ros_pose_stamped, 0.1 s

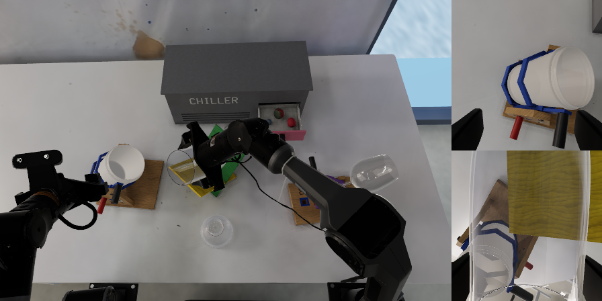R 306 96 170, 6 61 -79, -85 -38 -36, 84. L 233 321 254, 63 11 -77, 13 -99 -4, 76. Camera 6 -18 852, 44 4 -90, 1 -100 -4
right_pose: {position: {x: 0.3061, y: 0.0961, z: 0.1698}, orientation: {x: -0.820, y: 0.471, z: 0.132, w: 0.297}}
right_gripper: {position: 0.0837}
left_pose: {position: {x: 0.2328, y: 0.3212, z: 0.2542}, orientation: {x: -0.939, y: -0.056, z: -0.337, w: 0.039}}
left_gripper: {position: 0.0757}

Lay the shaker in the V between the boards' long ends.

right_pose: {position: {x: 0.3049, y: 0.0973, z: 0.1620}, orientation: {x: -0.821, y: 0.470, z: 0.133, w: 0.296}}
right_gripper: {position: 0.0729}
left_pose: {position: {x: 0.2328, y: 0.3213, z: 0.2542}, orientation: {x: -0.939, y: -0.056, z: -0.337, w: 0.039}}
left_gripper: {position: 0.0756}
